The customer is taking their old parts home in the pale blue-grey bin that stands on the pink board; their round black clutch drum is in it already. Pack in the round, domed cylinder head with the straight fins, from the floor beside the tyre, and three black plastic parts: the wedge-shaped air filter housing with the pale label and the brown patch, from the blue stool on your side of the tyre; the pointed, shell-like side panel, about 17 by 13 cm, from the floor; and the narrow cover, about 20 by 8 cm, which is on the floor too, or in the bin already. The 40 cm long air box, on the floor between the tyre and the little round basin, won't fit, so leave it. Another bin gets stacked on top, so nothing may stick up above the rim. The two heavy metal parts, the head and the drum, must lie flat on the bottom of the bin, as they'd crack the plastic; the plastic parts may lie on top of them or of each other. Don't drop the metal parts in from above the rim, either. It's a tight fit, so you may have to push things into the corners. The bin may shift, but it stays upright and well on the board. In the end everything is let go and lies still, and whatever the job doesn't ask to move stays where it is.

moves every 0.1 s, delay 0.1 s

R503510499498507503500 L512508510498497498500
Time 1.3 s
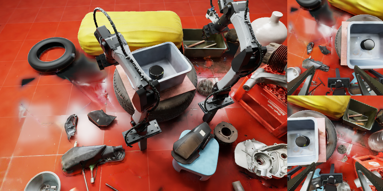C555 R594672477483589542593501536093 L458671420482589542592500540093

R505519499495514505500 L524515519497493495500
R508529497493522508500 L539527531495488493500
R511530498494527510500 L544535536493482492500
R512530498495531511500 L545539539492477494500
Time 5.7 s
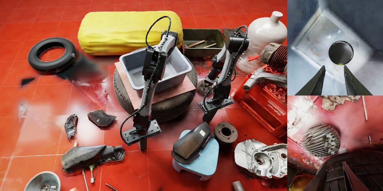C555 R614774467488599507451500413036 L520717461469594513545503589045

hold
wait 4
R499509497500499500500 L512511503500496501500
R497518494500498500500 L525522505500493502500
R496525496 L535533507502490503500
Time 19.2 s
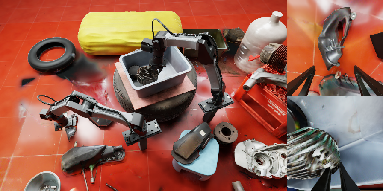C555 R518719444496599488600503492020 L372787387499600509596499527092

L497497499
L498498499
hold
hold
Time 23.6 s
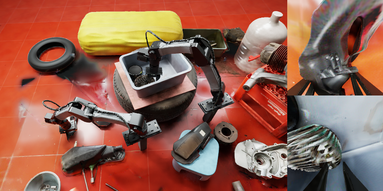C555 R512730439496599486600504498036 L370804389499600508596499528070

R517457507502489499500 L503418509501504502490
R523456506504482500500 L501401517502506504490
R529456503505475501500 L508396525502510505490
R530454502507471503500 L518401529502513504490
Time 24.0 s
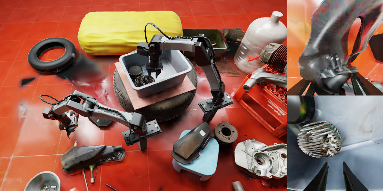C555 R513720439495599486599506511036 L375786391502600507597496526070

R533457496508468503500 L532412530502516501490
R536462491508467502500 L540420529502517499490
R541471482507466500500 L544424528502517498490
R544479475506465499500 L547424529503518499490
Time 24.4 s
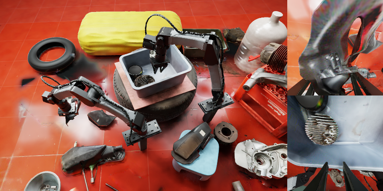C555 R520707437492599490591511540036 L384761400502600507599497512070

R545486468505464498513 L549423530504518499490
R545490466505464499513 L551424531505519499490
R544497466504464499516 L554426533506519499490
R543503466503465499509 L558430532506520499490
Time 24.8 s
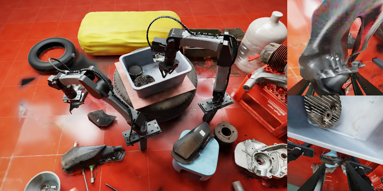C555 R535702424495599491567510574052 L399738411503600508600498491070

R541510466502465499514 L563434532505520498490
R540514467501466500510 L565436533505520498490
R538519467500466501515 L567441533505521498490
R536521467499467502510 L569444534505521498490
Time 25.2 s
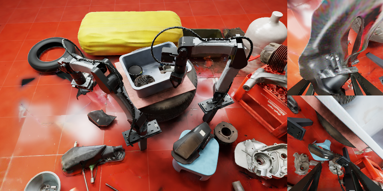C555 R547705412500599490540510591068 L415723421504599510596499473070

R535524466498467502514 L570448534505521499490
R534526465497467502509 L570450535506521500490
R534529466495467502514 L572454535506522501490
R534531466494468502510 L573457535506521501490
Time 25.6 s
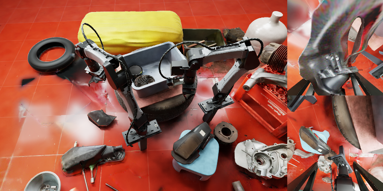C555 R560713401505599488505511599086 L436711434507599509587498451070

R535533466493468501505 L574463534506522502490
R535534465492468501500 L574467534506521502490
R536537465491469501500 L573474533506522503490
R537539465491470501500 L571478534506522503490
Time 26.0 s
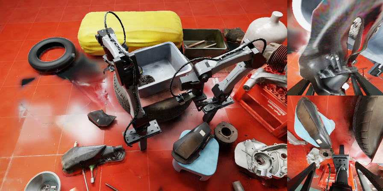C555 R573725389511598485470518594093 L461704446508599510570501429070

R536541467490473501500 L569487534506522504490
R533543469490477501500 L567496535505522504490
R523542475492485501500 L566510535503522504490
R513541479493492502500 L566518536503521504490
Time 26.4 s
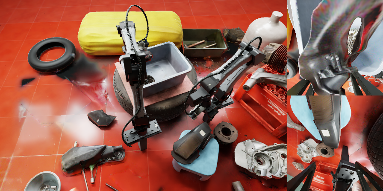C555 R587738381519597483443525578093 L486701457508599512548506413070

R502527485495499502500 L565523530503519504490
R497514490496502502500 L565525526504517503490
R494504492496503502500 L562529516503513502490
R497502496498503501500 L559534507502510500490
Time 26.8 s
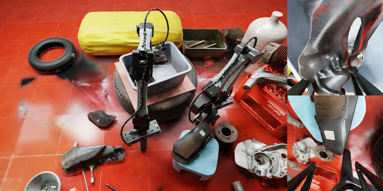C555 R589746376518596480437527573093 L512712464507599508524506403070

R501502499 L550538498500506499490
R503502501500503498500 L543540493498503499490
R503502501 L533535495
R503501501 L526532496500499498490
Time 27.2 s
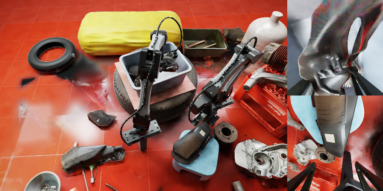C555 R589747376517596479438527574093 L526723461507600503517502401070

R502501501 L516519500
R501501501 L509508505502498498490
L505501507503498498490
L503499505502499498490
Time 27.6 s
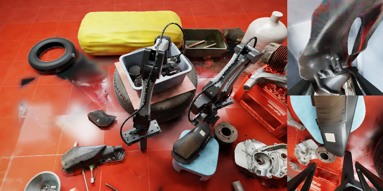C555 R589747376518596479439528574093 L530730459507600502518501402070

L503499504
L503499503
L502499502
L502499502
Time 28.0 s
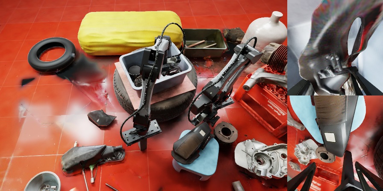C555 R589747376518596479439528574093 L530730460507600503518502402070

L502499501
L502499500
hold
hold
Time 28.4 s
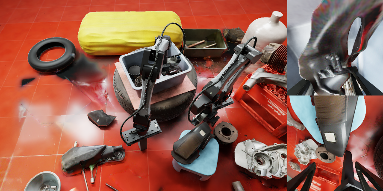C555 R589747376518596479439528574093 L531730460508600504518502402070

hold
hold
L502511499500501498490
L504522498499502497490
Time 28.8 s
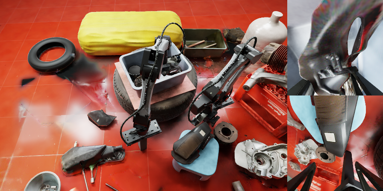C555 R589747376518596479439528574093 L531730460509600504518502402070

L503530495498502496490
L502532494498502496490
L501529496499501497490
L502524498
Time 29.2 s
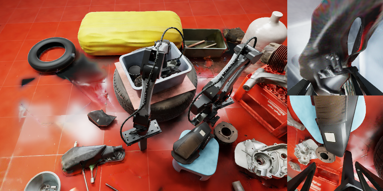C555 R589747376518596479439528574093 L532739458512599501518499402070

L501519501
L500517501
L500514501
L499513499
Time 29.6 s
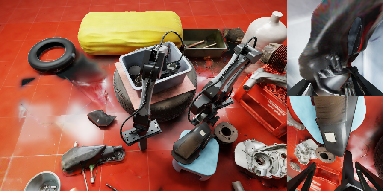C555 R589747376518596479439528574093 L533743458513599502518500402070

L499510498
L498507498
L498506497
L498505497
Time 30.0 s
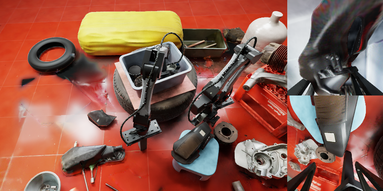C555 R589747376518596479439528574093 L533745458513599503518500402070

L498505496
L498505496
L498504496
L498504496
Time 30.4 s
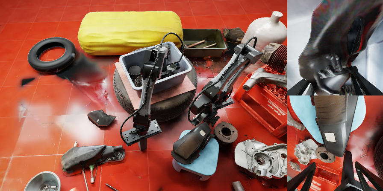C555 R589747376518596479439528574093 L533745459514599503517501402070

L498504496
L498503497
L498502497
L499502497
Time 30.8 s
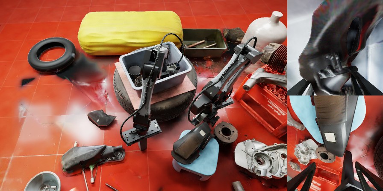C555 R589747376518596479439528574093 L533745459514599503516501401069

L499501497
L499501497
L499501497
L499501497
L499501498
L499501498
L499501498
L499501498
L499501498
L499501498
L499501498
L499501498
L499501498
L499501498499500500524
L499501498499500500524
L499501498499500500522
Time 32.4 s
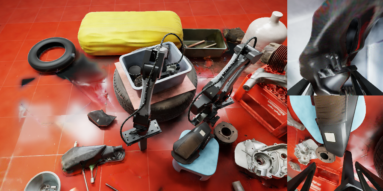C555 R589747376518596479439528574093 L533745456515599499516496401091

L498503506503500502500
L498503508503500502500
L498503508503500502500
L496491508503500502500
